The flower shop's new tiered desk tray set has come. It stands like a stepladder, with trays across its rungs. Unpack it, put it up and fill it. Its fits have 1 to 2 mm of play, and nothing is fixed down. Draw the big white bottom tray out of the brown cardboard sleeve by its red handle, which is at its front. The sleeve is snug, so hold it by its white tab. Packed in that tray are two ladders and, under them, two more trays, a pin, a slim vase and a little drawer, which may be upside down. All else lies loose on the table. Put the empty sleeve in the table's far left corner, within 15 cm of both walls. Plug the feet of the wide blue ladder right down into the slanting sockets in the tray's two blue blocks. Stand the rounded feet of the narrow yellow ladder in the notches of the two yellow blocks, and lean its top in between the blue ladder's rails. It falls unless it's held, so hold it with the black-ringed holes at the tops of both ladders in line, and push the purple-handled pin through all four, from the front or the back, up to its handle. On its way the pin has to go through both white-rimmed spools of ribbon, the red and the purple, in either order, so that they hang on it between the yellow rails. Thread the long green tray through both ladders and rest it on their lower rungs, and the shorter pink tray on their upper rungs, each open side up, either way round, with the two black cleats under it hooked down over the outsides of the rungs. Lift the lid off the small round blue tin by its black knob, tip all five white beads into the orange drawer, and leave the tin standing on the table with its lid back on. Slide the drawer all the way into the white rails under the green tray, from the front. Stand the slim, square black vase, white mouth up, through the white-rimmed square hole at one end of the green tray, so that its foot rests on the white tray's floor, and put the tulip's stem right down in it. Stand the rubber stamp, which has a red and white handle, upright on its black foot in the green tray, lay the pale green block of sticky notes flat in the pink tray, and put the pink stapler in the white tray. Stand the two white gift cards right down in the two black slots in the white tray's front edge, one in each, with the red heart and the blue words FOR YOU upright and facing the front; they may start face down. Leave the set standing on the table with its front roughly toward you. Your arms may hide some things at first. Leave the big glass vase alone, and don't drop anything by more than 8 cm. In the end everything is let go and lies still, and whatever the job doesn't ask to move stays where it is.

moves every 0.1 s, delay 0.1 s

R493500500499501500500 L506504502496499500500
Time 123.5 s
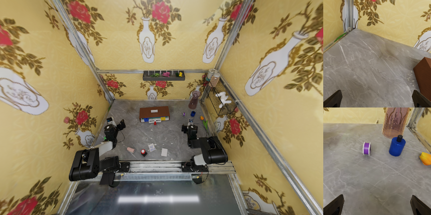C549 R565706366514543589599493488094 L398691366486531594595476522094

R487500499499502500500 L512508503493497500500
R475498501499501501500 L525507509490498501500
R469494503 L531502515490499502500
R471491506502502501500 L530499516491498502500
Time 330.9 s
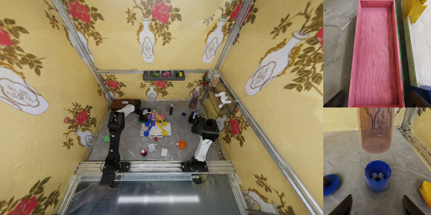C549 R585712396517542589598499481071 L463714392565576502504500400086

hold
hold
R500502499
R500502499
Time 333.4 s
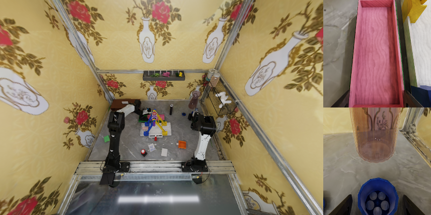C549 R587718408517542589598499481071 L463713391565576503504500400070

R502500501 L492456496505500498490
R502500500 L485457495504500498490
L475460494502499498490
L466460494501498498490
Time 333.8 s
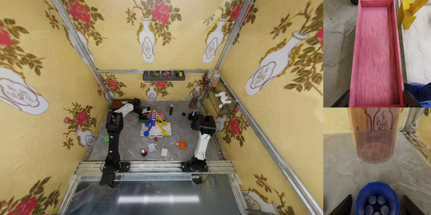C549 R588718408517542589598499481071 L460706390565576503505500400070

L468461495502498497490
L468457494503499497490
L469455492503500496490
L467454491503499496490
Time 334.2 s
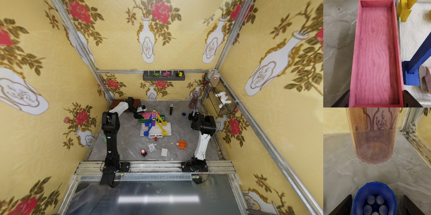C549 R588718408517542589598499481071 L450701389565576504509498400070

L476461492503500496490
L475462490503499496490
L474461488503499496490
L469457486503498496490
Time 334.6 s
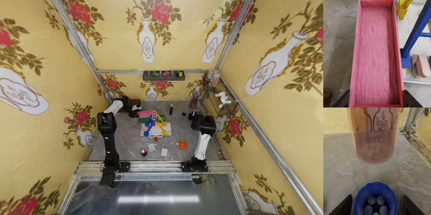C549 R588718408517542589598499482071 L440695388566575506513497401070

L477461489504499497490
L475460487505499497490
L476461482505499497490
L477463481504499497490
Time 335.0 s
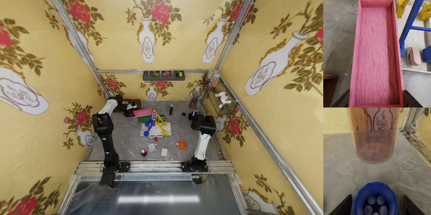C549 R588718408517542589598499482071 L431688386566575509516497401070

L479463474504501498490
L480465466504502498490
L487469456503504499490
L493473449502505500490
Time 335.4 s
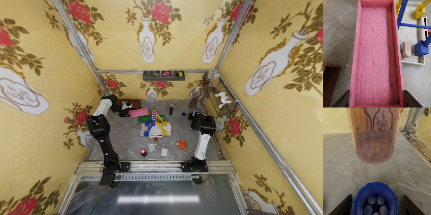C549 R588718408517542589598499482071 L423681379566575511518499402070

L497477451501505500490
L499481455501505501490
L499486460501504501490
L499489464500503501490
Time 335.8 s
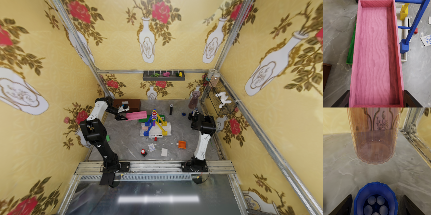C549 R588718408517542589598499482071 L423676366566574509514499401070

L502490470501503502490
L505491476
L506493481
L507494486
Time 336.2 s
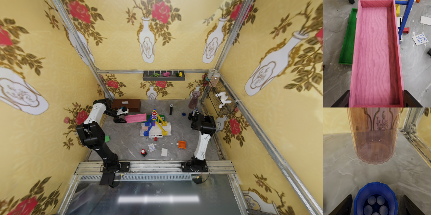C549 R588718408517542589598499482071 L423674360566575508513499401070

L509495489
L510495490
L510494491501501501490
L509494492
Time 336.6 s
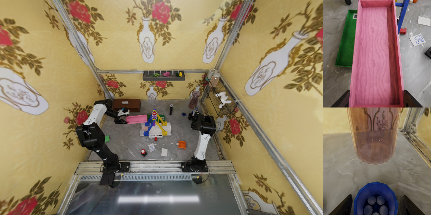C549 R588718408517542589598499482071 L426674358566575507511500401070

L507494492
L504495493
L502495493
L501495494
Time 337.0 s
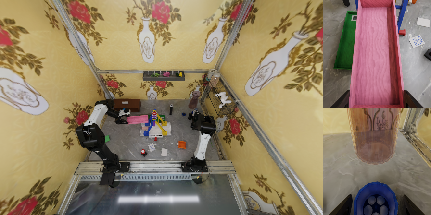C549 R588718408517542589598499482071 L427674358566575507511500401070

L501495494
L501494494
L501495494
L501497496
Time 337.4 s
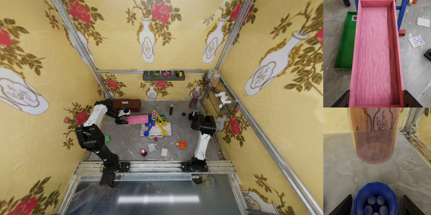C549 R588718408517542589598499482071 L428673357565575508511501401070

L501500497
hold
hold
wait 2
R500500500501501500460 L505500501499501499490
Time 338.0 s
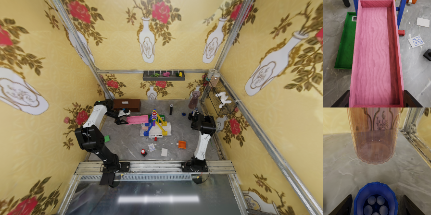C549 R588718408517542589598499482071 L428673357565576508511501401070

R500500500501501500460 L510501503
R500499500501501500460 L515501505499503500490
R500499500500500500460 L518501507500503500490
R500491499501500499460 L518500509
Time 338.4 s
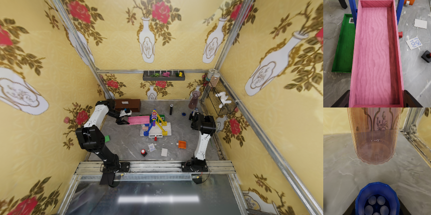C549 R588718408517542589598499482045 L432673356565576504507499400070

R499483499503500499460 L516500512501502500490
R498473499504500499490 L515500513
R498463499504499499490 L515501514502501499490
R495463494503496497490 L515501513502501499490
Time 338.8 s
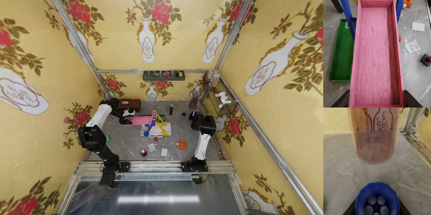C549 R588716408517541590598499482045 L438673356565576502505499400070

R492468490500493496490 L514501513502501499490
R488483478495487495490 L509501512
R485495468490483494490 L504500511
R482499459488479493490 L505500512
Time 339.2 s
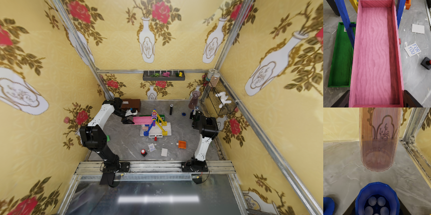C549 R586709404512542590599495489045 L441673357565576501503499400070

R479499456487476492490 L508500512
R476498454488474491490 L511500511
R475499452487473492490 L513500511
R479501464490479494490 L509500511
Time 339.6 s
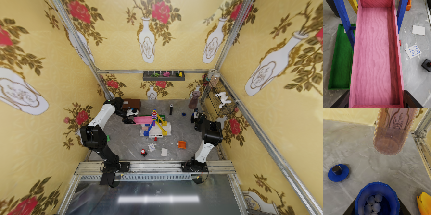C549 R583709391498552585599487510045 L444673357565576501503499400070

R479502463490479495490 L508500511
R477504458489477495490 L509500511
R480504463490481496490 L509500511
R479501461490480496490 L513500511
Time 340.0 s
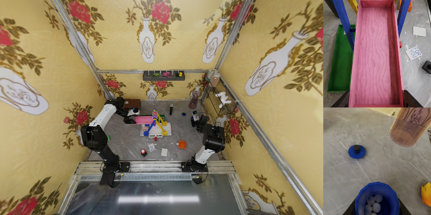C549 R579709382488560579594482528045 L446673357564576501503499400070

R477503457489478495490 L516499511502499498490
R480503462491482497490 L515499510502499498490
R479503457490480497490 L519499510502499497490
R477505453488478497490 L523499510502499497490
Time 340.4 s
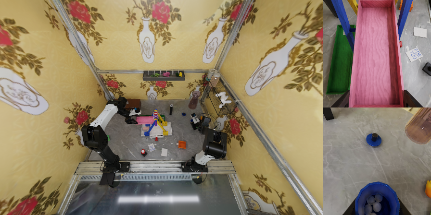C549 R576708374480567572588479543045 L449674358563577501504498400070

R479504459490482498490 L520498510502499497490
R477502456489480498490 L523498510502499496490
R476502452488478497490 L524498509502499496490
R474502445486475497490 L529499510502500496490
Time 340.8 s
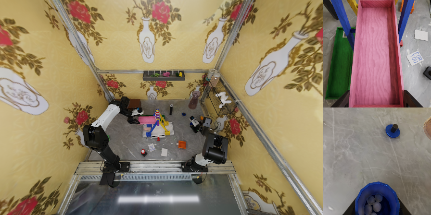C549 R573709364474575561578479559045 L454674358563578501505498400070

R474499442486474496490 L531499509502500496490
R473498442486473497490 L530499508502500496490
R473496442486473497490 L529500509502501496490
R474496441485473496490 L522500510502500496490
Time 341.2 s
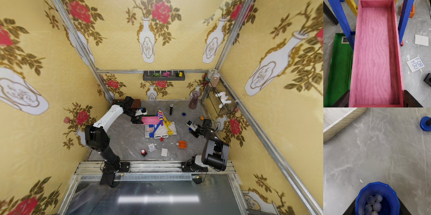C549 R568709350468583545560481578045 L461673357563578501504498400070

R475496440485474496490 L515500510502500496490
R477497441485475496490 L510500511502500496490
R479498445485477496490 L509500511502500496490
R482498452486481497490 L509500511502500496490
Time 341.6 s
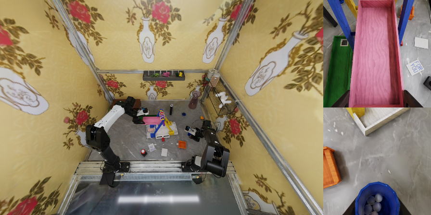C549 R563709338465589529540486590045 L462674357563578501504498400070

R484498458488484498490 L509502512503500496490
R486497464490486499490 L508503511503500496490
R486497467491488499490 L507503510503500497490
R487497470491490500490 L504504508503500498490
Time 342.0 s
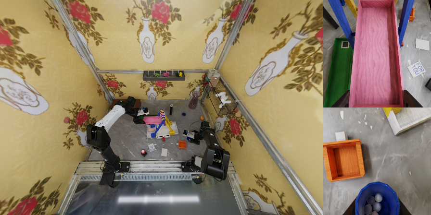C549 R561709331466592519528491596045 L464674358564577501504498400070

R488497472492492500490 L504504508503500498490
R490498475492494501490 L503504507
R490498475493494501490 L502506507
R489498474492494502490 L502508506
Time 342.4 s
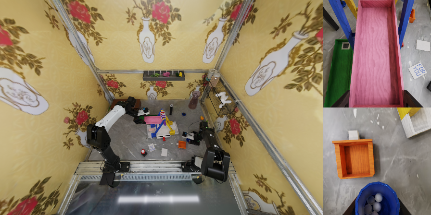C549 R560709328467593515522492597045 L465675358565576501503499400070

R489498473492493502490 L501509506501500500490
R489499474492494502490 L500509505
R490499476493496502490 L499508505
R491499478493497502490 L499508505
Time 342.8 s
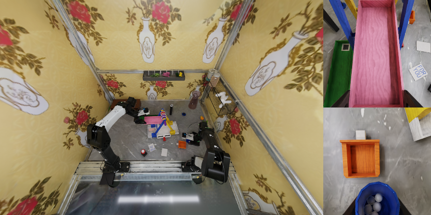C549 R559709326468594513518493598045 L465675359566575501503499400070

R492499479493497502490 L499508505
R492500479493498503490 L499508505
R491500479493498503490 L499508505
R492500481493498503490 L499507505
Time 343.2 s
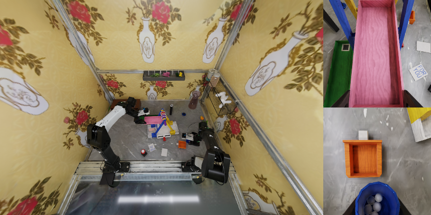C549 R558708325468594511517494598045 L465675359567574501503499400070

R493500485494499502490 L498507504
R496500490496499502490 L497506504
R497500494 L497506503501499503490
R498500497 L496505503501499503490
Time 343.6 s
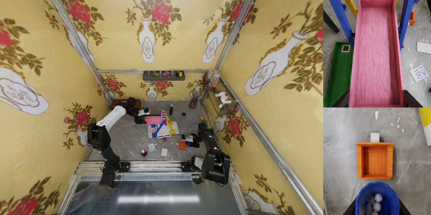C549 R557708321466594506515499599045 L466676359568574501503499400070

L496505503501499503490
L496505503501499503490
R500500502 L496505503501499503490
L496505503501499503490
R500500502 L496505503501499503490
L496505503501499503490
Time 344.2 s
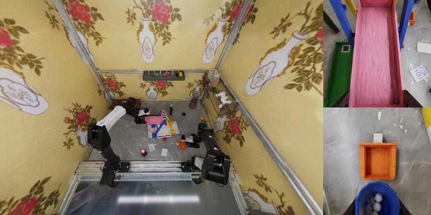C549 R557708321466594506515500599045 L466676359568574501503499400070

L496505503501499503490
L496505503501499503490
L496505502501499503490
R502501502500499496490 L494502502501499503490
R504502503500498493490 L492500501500498504490
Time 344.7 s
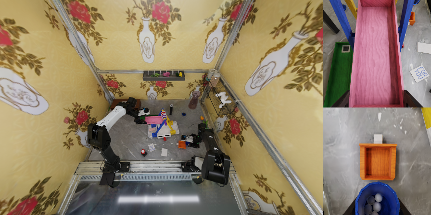C549 R556708321466594506514499599045 L466676359568573501503499400070

R505502504500494487490 L491497500501498504490
R507503505500492482490 L491494500501497504490
R508502508501490479490 L490492499501496504490
R510501511502490477490 L489490498501495504490
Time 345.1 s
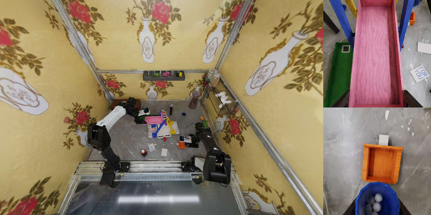C549 R555710320475597501503500600045 L466676359568573501503499400070

R512499514503490475490 L488490495501492503490
R512498516504489474490 L487490492501491503490
R513497516505490474490 L488490489501491503490
R513497517506491474490 L490489487501492502490
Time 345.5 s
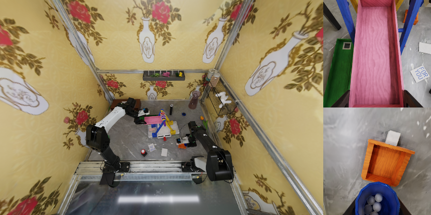C549 R554711321497600499484501599045 L464676358566575506510499400070

R512496516507493473490 L490490487501493502490
R510495516509493473490 L490490487501493501490
R508495515510495473490 L492490490501495501490
R507494515511496475490 L494490492501497501490
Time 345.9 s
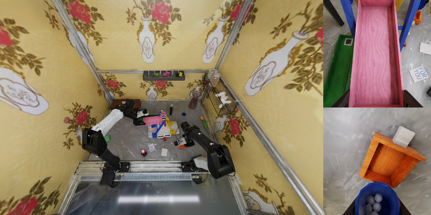C549 R554712322519598503472503596045 L462676356564576509516499401070

R507493514511499477490 L496488495
R508492514511501479490 L497487494
R508491513511503481490 L498487494
R507490512511503481490 L498487494
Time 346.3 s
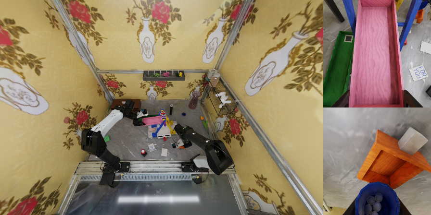C549 R553712323533594508469503595045 L462676356564577510517499401070

R507489511511503482490 L498488494
R507489509511503481490 L498491495
R507489508510503481490 L499495497
R507489508510502481490 L500498499
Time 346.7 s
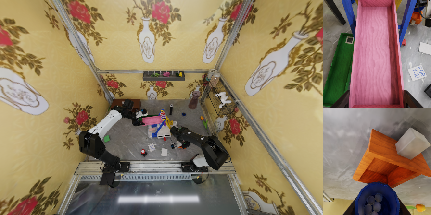C549 R553712323545588512469503595045 L461674354564576511517500401070

R506488508510502482490
R506488508510501482490 L500498501
R505488508509500484490 L500498502
R505488508508500485490 L501498502
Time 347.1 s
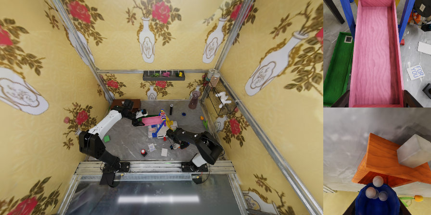C549 R552713323556582515470503595045 L461674354564576510517500401070

R506488508507500488490 L501498501
R507488508506499490490
R507488507505499492490
R507489507505498493490
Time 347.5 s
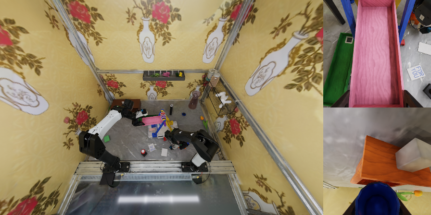C549 R552712323560579516471502596045 L461673354564576511517500401070

R506489507504498493490
R506489507504498493490
R504492506501497499490
R502497505498497504490
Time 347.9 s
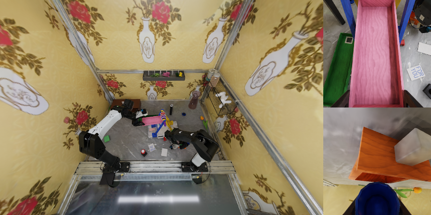C549 R553711324562576518471501596045 L462673354564576511516500401070

R502500503495497512490
R501501502494497519490
R500503501493498525490
R499506499492498527490
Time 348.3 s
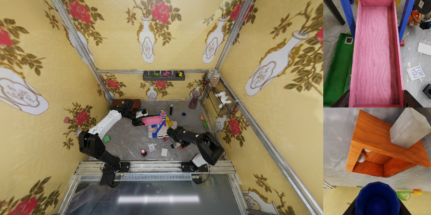C549 R555709325552584515471500596045 L462673354564576511516500401070

R496507499493500528490
R493507498494501528490
R490505498496503529490
R489504497498505529490
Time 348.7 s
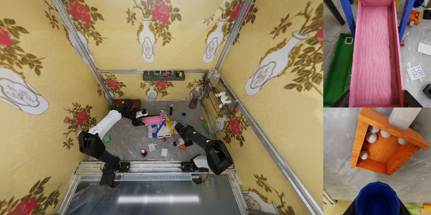C549 R557709324531595507478500598045 L462673354564576511516500401070

R488503497499507529490
R488502497500508529490
R488501498501508529490
R487500498501509530490
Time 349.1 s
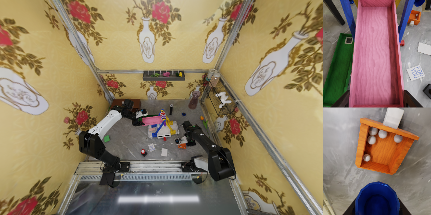C549 R558709322509600502492498600045 L462673354564576511516500401070

R487499499502509530490
R487498499502509530490
R488498498502508528490
R489497498503508526490
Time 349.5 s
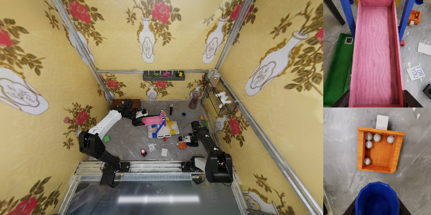C549 R559709321483599502510500600045 L462673354564576511516500401070

R489498499503506522490
R490498500503505518490
R489498502504501514490
R490499502503500510490
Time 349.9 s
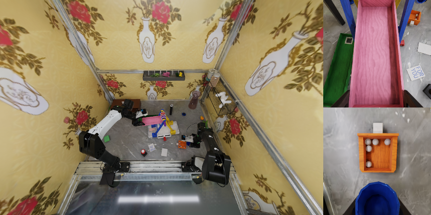C549 R559708320472596504517501599045 L462673354564576511516500401070

R490500502503499508490
R491500502503499507490
R492500502503499507490
R492501502503499506490
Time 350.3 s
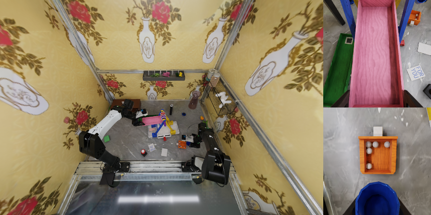C549 R558708320470595504516501599045 L462673354564576511516500401070

R494500503503500505490
R496500504503500503490
R498499505503500502490
R500499504
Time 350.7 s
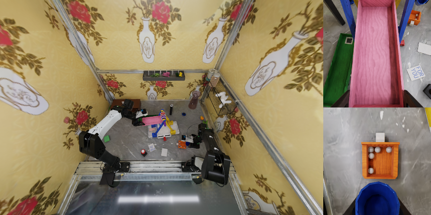C549 R557708320465594505515500599045 L462673354564576511516500401070

R501500503
hold
hold
hold
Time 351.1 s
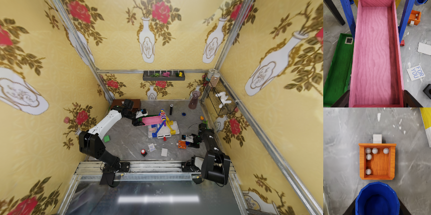C549 R557708321465593507515499599045 L462673354564576511516500401070

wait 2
R502499507502504500490 L502500501
R504498516504507501490 L504500502
R508497528507513503490 L505500503
R511497538509518505490 L507499504
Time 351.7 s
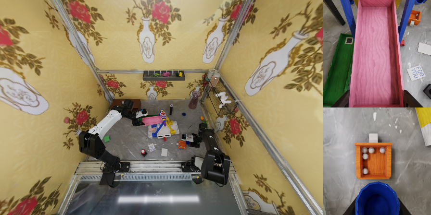C549 R558708324465593510520496598045 L462673355564576511516500401070

R514496547511521506490 L509499504
R515494553513523507490 L509497504
R511492543511517505490 L506497503
R512490546513518505490 L506497504
